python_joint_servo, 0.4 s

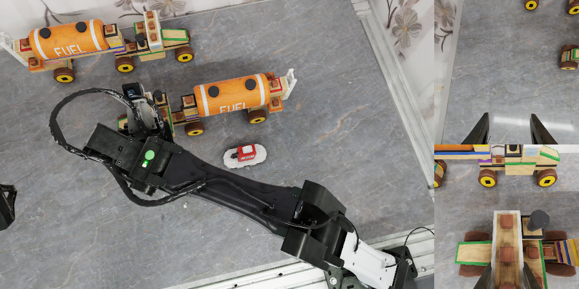R joints 54 138 124 -45 36 45, 418 104 118, 71 -2 -70, -2 -100 0, 31. L joints 12 72 73 -61 4 6, 297 359 235, 50 5 -87, 10 -100 0, 46. Camera 162 7 759, 26 -6 -96, -22 -98 0
right.servo_j([0.942, 2.417, 2.170, -0.793, 0.632, 0.789])
right.gripper.move(0.031)
left.servo_j([0.204, 1.258, 1.274, -1.070, 0.069, 0.101])
left.gripper.move(0.046)

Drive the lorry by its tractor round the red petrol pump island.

right.servo_j([0.936, 2.412, 2.161, -0.788, 0.629, 0.786])
right.gripper.move(0.046)
left.gripper.move(0.047)
